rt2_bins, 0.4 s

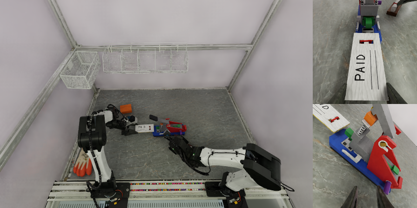R 261 -46 88, 80 23 -55, 52 -71 47, 30. L 342 190 56, 3 -85 -53, -100 -5 1, 56. Camera -118 54 881, 63 0 -78, -1 -100 -1

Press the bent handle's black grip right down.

0 128 128 128 128 128 128 169 140 149 131 131 127 178 109
